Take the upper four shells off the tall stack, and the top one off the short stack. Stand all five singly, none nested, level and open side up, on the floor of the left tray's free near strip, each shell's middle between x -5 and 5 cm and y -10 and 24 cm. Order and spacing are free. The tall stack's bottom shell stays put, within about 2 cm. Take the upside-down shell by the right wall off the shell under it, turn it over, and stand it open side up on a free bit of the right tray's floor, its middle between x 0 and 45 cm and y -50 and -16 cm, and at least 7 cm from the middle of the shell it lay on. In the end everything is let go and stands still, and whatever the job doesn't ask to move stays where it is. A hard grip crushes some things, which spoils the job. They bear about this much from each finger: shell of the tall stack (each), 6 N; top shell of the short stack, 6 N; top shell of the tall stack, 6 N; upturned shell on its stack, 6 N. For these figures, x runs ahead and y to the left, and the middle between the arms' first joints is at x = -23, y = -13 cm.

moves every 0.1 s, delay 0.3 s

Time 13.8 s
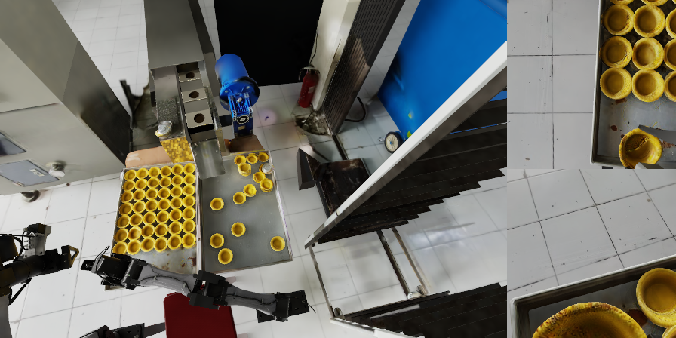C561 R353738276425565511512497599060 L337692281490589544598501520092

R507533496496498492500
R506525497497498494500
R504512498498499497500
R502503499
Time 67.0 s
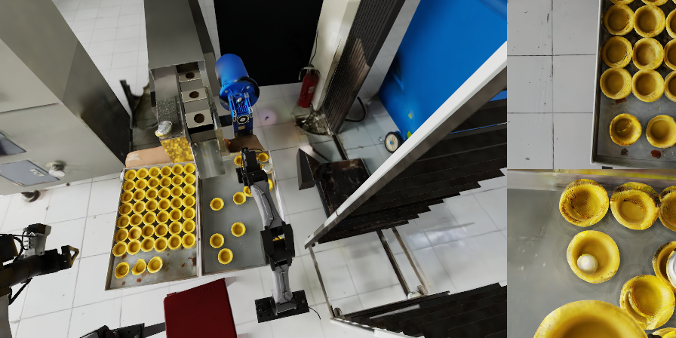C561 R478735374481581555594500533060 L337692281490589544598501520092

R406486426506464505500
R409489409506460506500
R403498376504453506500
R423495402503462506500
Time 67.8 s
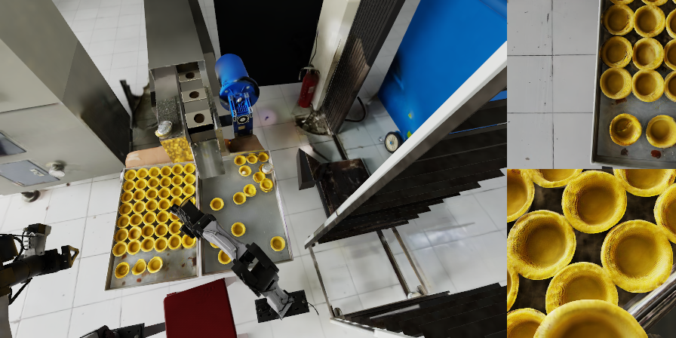C561 R419745314448582521540502592060 L337692281490589544598501520092

R476489427502473508500
R487486467502486508500
R493485493502494507500
R494485499502497506500
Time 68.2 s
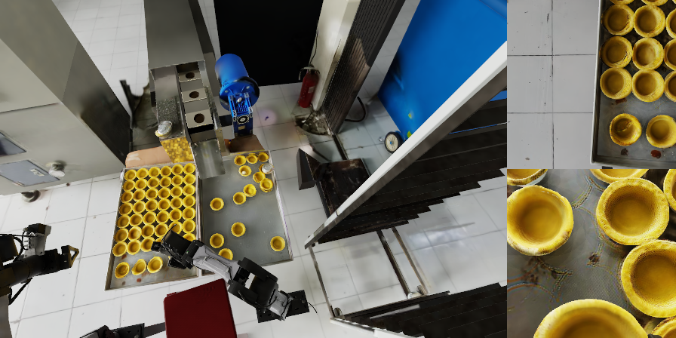C561 R411748283443582503509503600060 L337692281490589544598501520092

R495485498501497505500
R496486498501497505500
R496486498500497505500
R497487498500498504500
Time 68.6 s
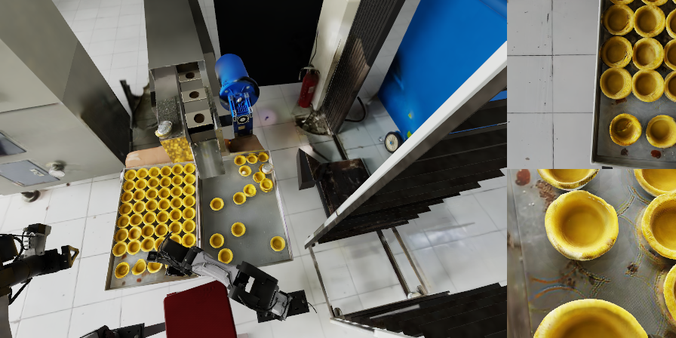C561 R410747282441581502506502600060 L337692281490589544598501520092

R498492499500499503500
R499497500
hold
hold
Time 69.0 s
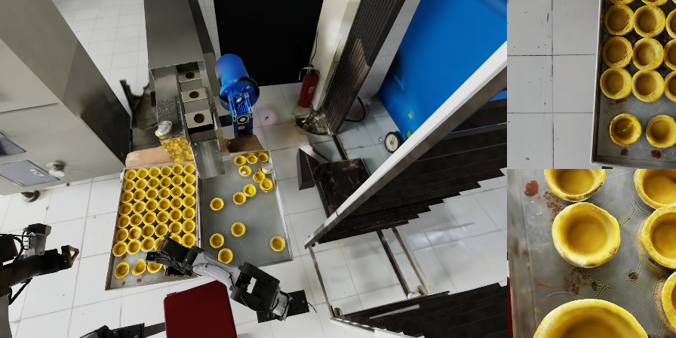C561 R409744282438578502504501600060 L337692281490589544598501520092

R501502501
R501502501
R501502501
R501502501
R501502501
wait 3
R498509500
R495517499
R493525498
R491532498
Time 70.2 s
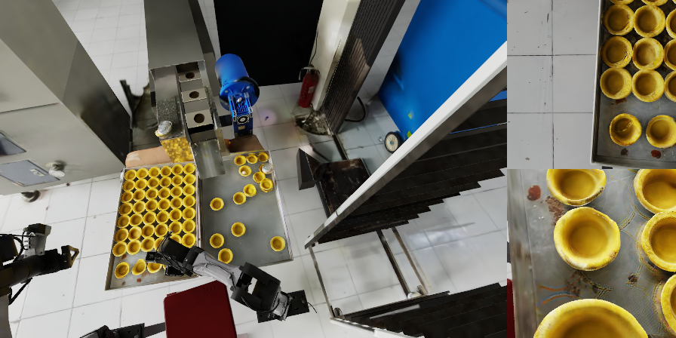C561 R409744282437578501504501600060 L337692281490589544598501520092

R491537497
R492539498499500497500
R493533497
R492528497
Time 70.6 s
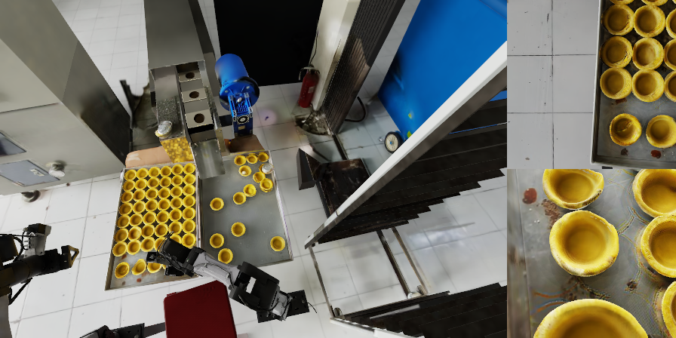C561 R407748282436577502504500600060 L337692281490589544598501520092

R494525496
R495524496
R497523495499500497500
R497521494499500497500
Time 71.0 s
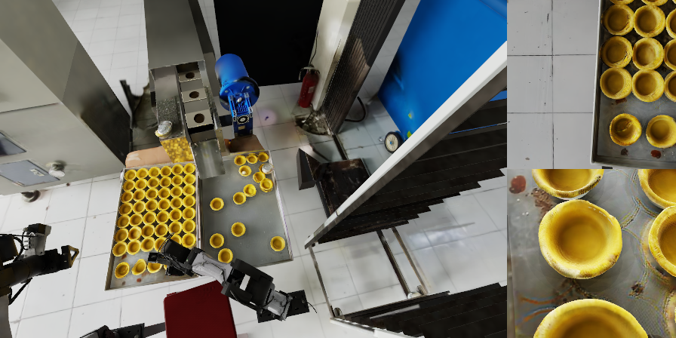C561 R406753283436576502504500600060 L337692281490589544598501520092

R498519494499500497500
R499518493499500496500
R499519493499500496517
R500519493498500496517
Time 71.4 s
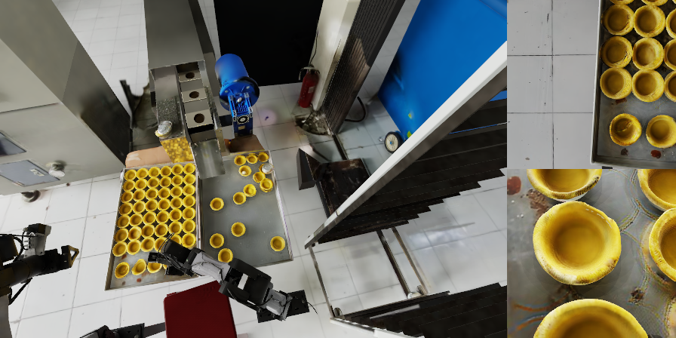C561 R405754283435576503504500600060 L337692281490589544598501520092

R500519493498500496510
R501517494498500496500
R501510497499501497500
R501503500
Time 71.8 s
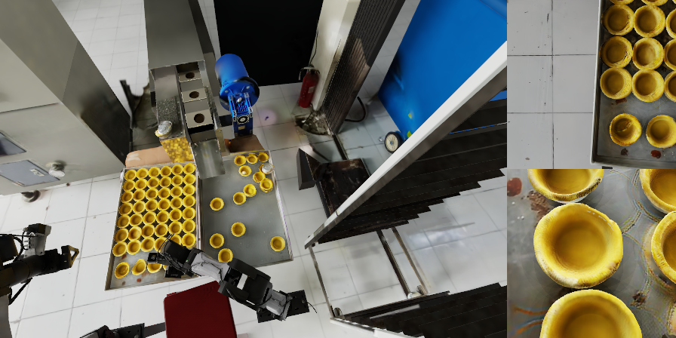C561 R404757283436576502503500600076 L337692281490589544598501520092

R503488501
R506476502
R516459501
R526440501
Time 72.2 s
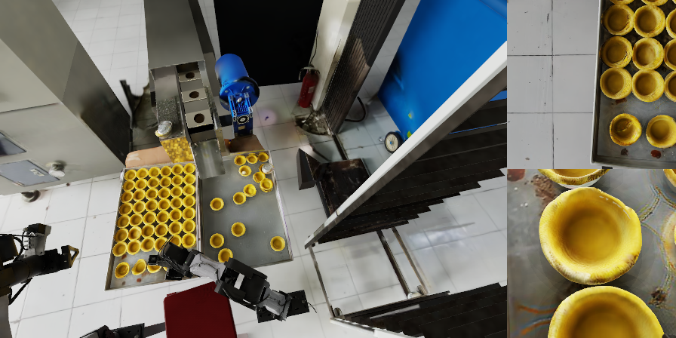C561 R405759281437578500503502600076 L337692281490589544598501520092

R521442503
R515457503
R511481504
R510492504
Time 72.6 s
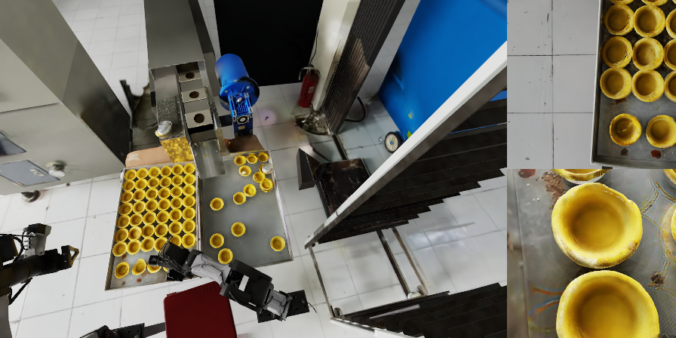C561 R408749280437577501503502600076 L337692281490589544598501520092

R508490505
R507489506
R504488505
R501487504
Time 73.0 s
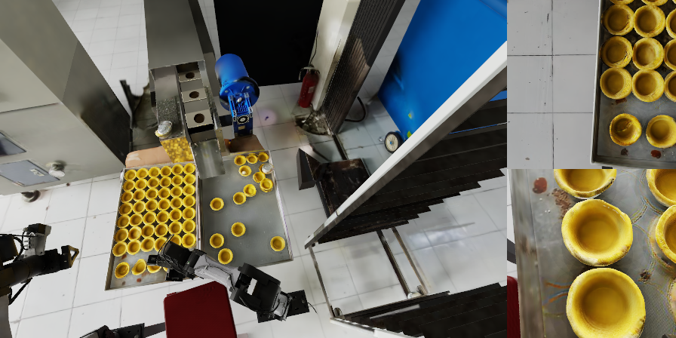C561 R410747279438578500504502600076 L337692281490589544598501520092

R499487501502499502500
R499490501
R499496501
hold
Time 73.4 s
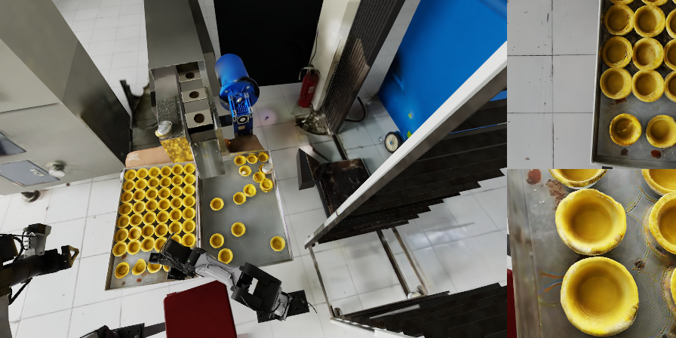C561 R411745281438579501504502600076 L337692281490589544598501520092

R500502500
R500502500
hold
hold
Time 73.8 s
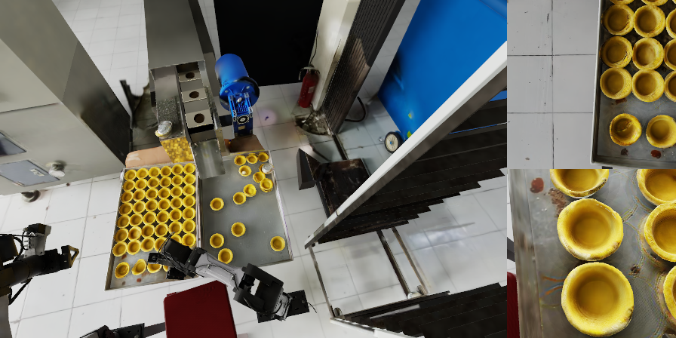C561 R411744281438578501504501600076 L337692281490589544598501520092

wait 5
R502502506500502500500
R507502522500507499500
R517501547499515498500
R529501572498524497500
R544501593497532496500
R561504604496539495500
R580508607495543493500
R597513604493547493500
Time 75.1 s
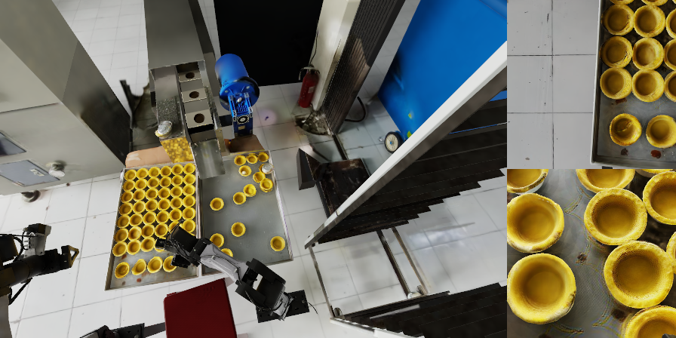C561 R419742301439578514523501597076 L337692281490589544598501520092

R611515597491548493500
R620516584490549493500
R625515569490547494500
R622514551491544495500
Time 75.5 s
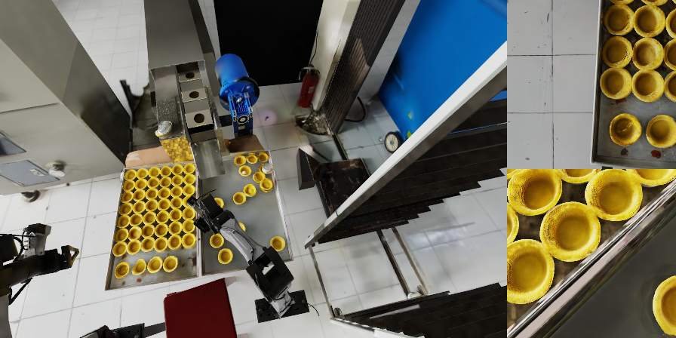C561 R449739338454580539566501575076 L337692281490589544598501520092

R613515535491540496500
R598515522491535497500
R576515512492527498500
R549516504493519499500
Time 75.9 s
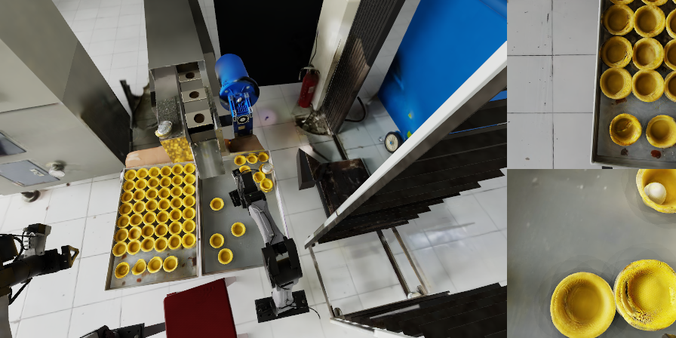C561 R490738359480583552594501535076 L337692281490589544598501520092

R523516499494510499500
R507515498494505500500
R499515498495503500500
R499514498495503500500
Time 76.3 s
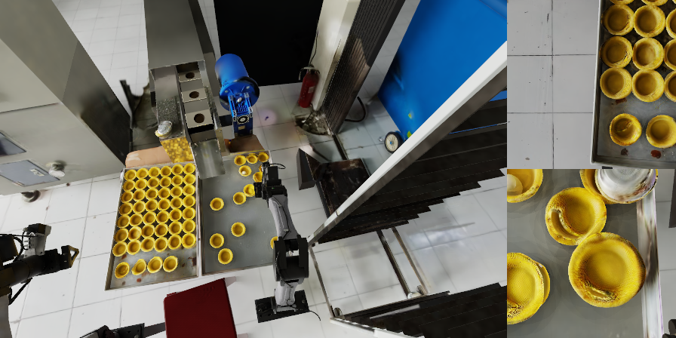C561 R511739363493584553599501512076 L337692281490589544598501520092

R499515498495502500500
R499514498495502499500
R499513498496502499500
R499507498
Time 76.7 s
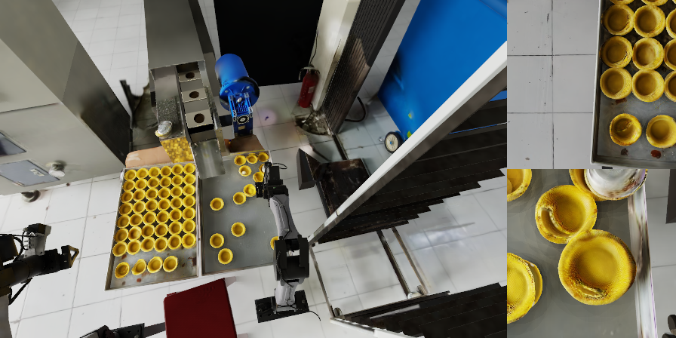C561 R511740363494585552599501511076 L337692281490589544598501520092

R498502499
R497500500
R498500500
hold
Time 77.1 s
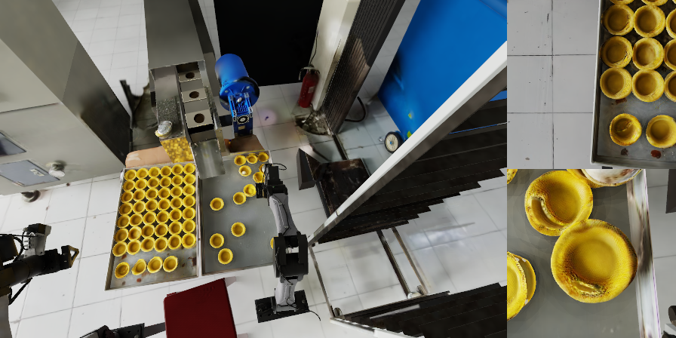C561 R512742362495587549600501509076 L337692281490589544598501520092

hold
hold
R501509511
R502516520
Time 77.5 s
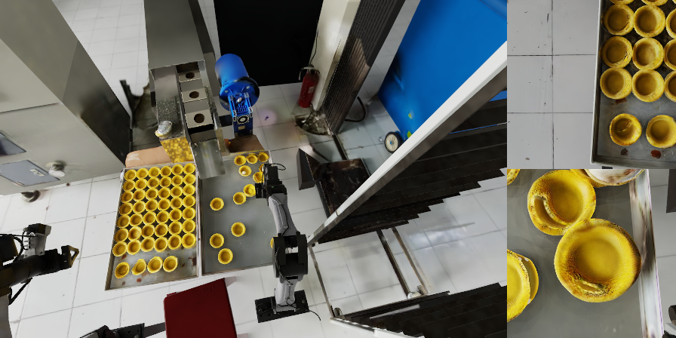C561 R511742362495587549600501509076 L337692281490589544598501520092

R502517520
R502516520
R503509521503499501500
R503505524505499501500
R502503520505499501500
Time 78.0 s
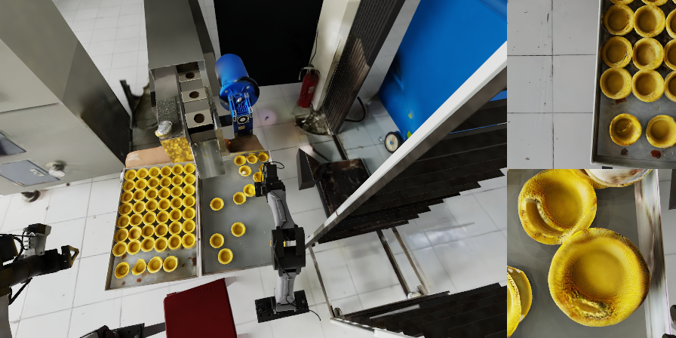C561 R511749366495589545600501509076 L337692281490589544598501520092

R501503517505499501500
R501501517505499501500
R501501518505499501500
R501501518505499501500
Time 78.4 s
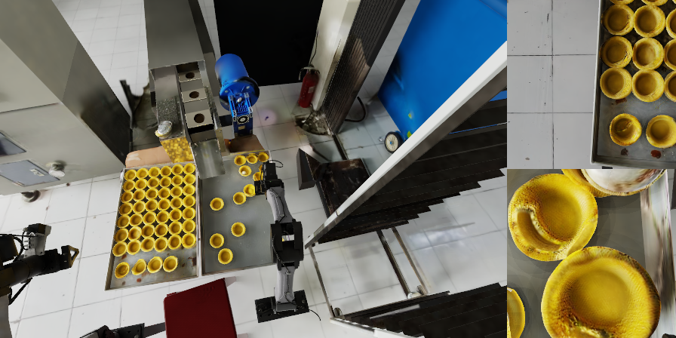C561 R511752369496589545600501509076 L337692281490589544598501520092

R501501515505499501500
R501501515505499501500
R501501515505499501500
R501500515505499501500
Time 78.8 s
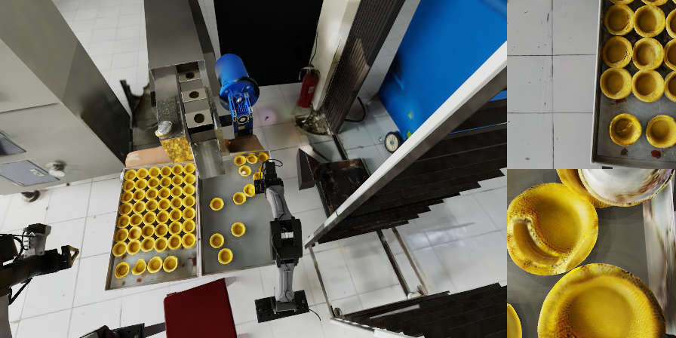C561 R511754371496589545600501509076 L337692281490589544598501520092

R502498512505499501500
R502496511505499501500
R502496510505499501500
R501496510505499501500
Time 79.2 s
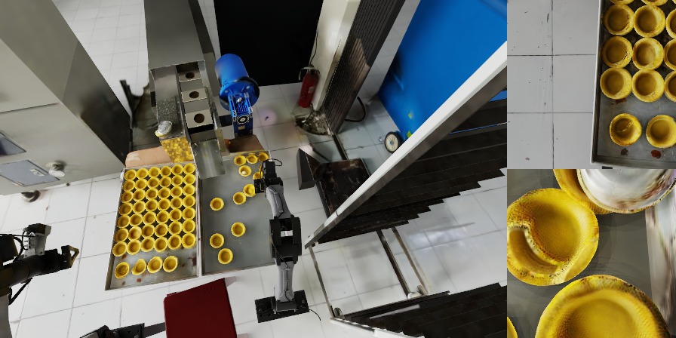C561 R510755373496589545600501508076 L337692281490589544598501520092

R502496510505499501500
R502497508504499501500
R502498506
R502500503
hold
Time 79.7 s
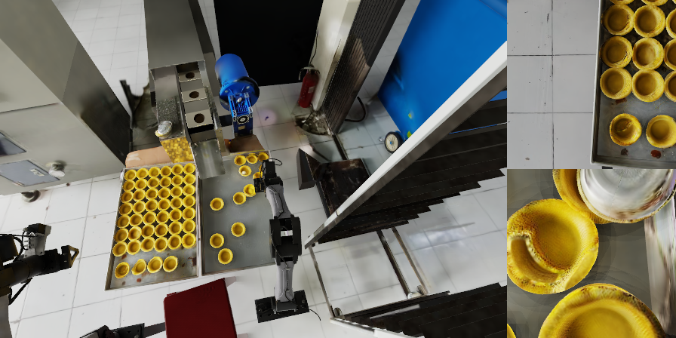C561 R511754375495587549600500509076 L337692281490589544598501520092

hold
R498501499
R498501499
R498501499
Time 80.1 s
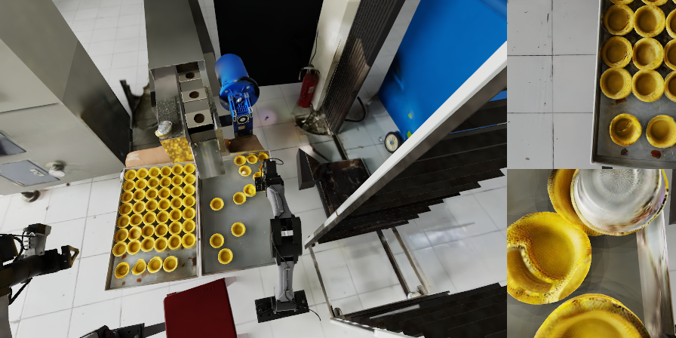C561 R511754376496587550600500509076 L337692281490589544598501520092

R499501499
hold
hold
hold
R500500499499500500482
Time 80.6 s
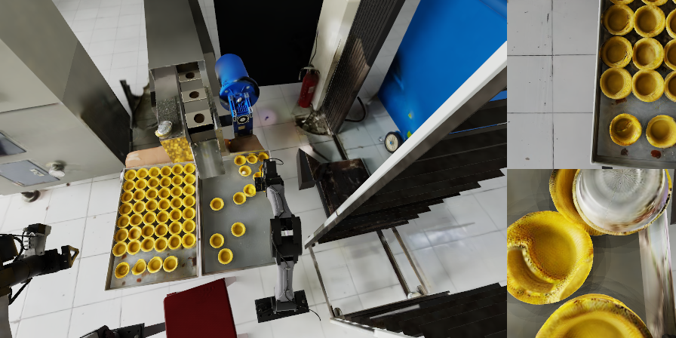C561 R511754375495587550600501509076 L337692281490589544598501520092

R500500499499500500482
R500500499499500500490
hold
hold
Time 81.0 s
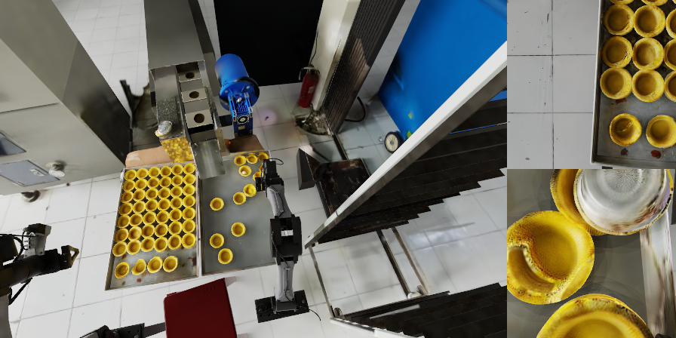C561 R511754376495587550600501509060 L337692281490589544598501520092

hold
R500493498
R500485498
R500474497
R500467496
R501463485
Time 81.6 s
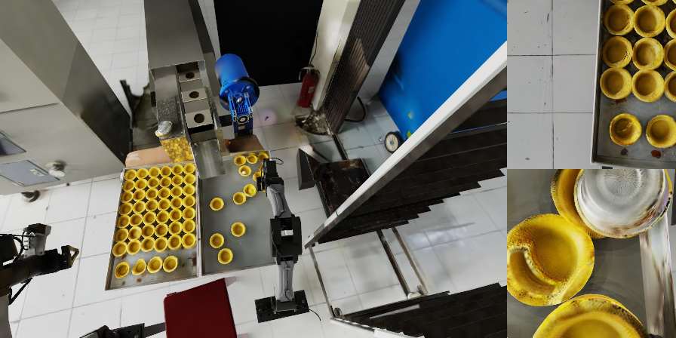C561 R511752376495587550600501509060 L337692281490589544598501520092

R502460475
R503458461
R504451454
R504461463
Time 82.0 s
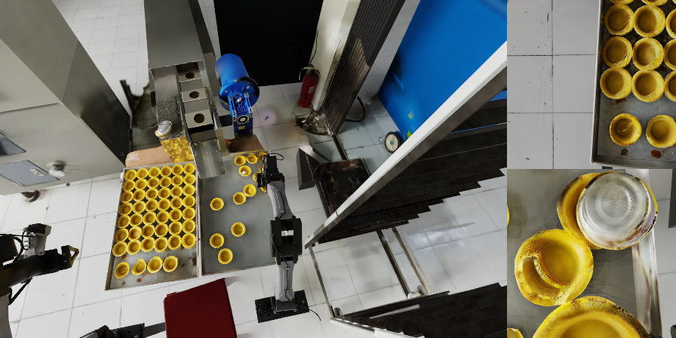C561 R511746376495588548600501509060 L337692281490589544598501520092

R503475476
R502490486
R502498487
R502497488
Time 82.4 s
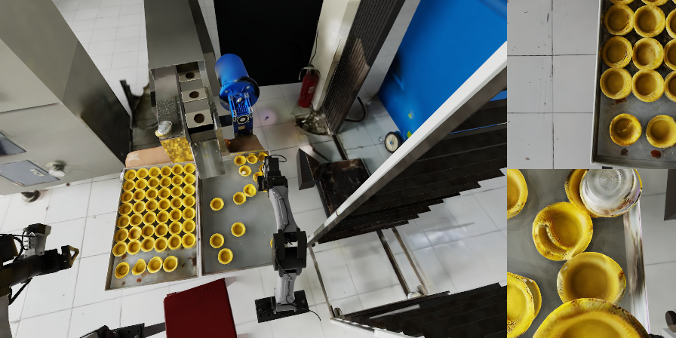C561 R512734367494586550600501510060 L337692281490589544598501520092

R502496489
R501494491
R501490495
R500490499
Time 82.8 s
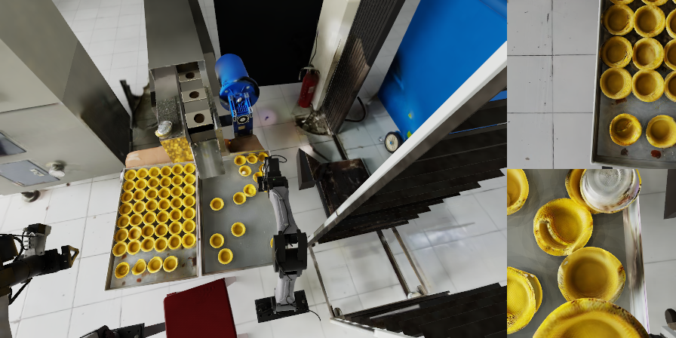C561 R512736365495588547600501509060 L337692281490589544598501520092

R500495500
hold
R500503500
R500503500
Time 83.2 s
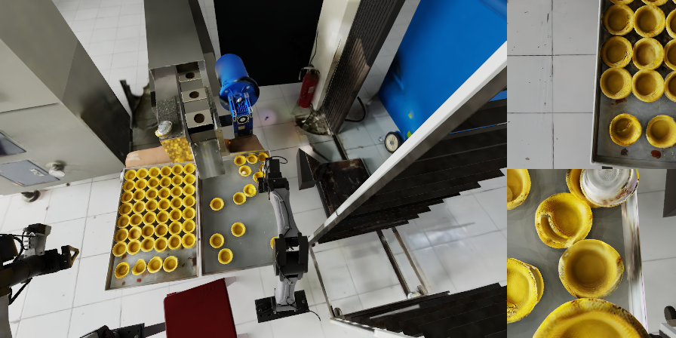C561 R512733364495587549600501509060 L337692281490589544598501520092

R500502500
R500502501
R500502501
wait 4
R494502499500498500500
R475504494500492499500
R448506486500482499500
R418506474500471499500
R391503460502460500500
R378498446503453502500
